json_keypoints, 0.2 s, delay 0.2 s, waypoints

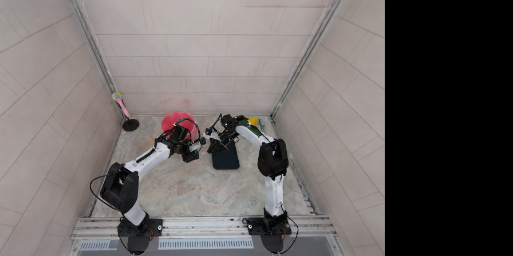R 337 -39 146, -30 73 -62, -92 -5 39, 5. L 325 40 148, 26 -59 -76, 96 26 13, 60. Camera -127 66 892, 65 -1 -76, -1 -100 0
{"right": {"points": [372.8, -126.2, 219.3, 348.5, -38.1, 140.6, 325.1, -39.4, 150.5]}, "left": {"points": [293.2, 111.1, 240.2, 363.1, 51.0, 153.6, 286.5, 29.9, 143.3]}}

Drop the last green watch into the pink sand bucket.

{"right": {"points": [374.2, -123.8, 220.0, 346.8, -34.0, 144.6, 328.4, -35.4, 152.3]}, "left": {"points": [293.2, 110.8, 240.2, 357.9, 49.8, 152.5, 291.5, 31.3, 143.9]}}
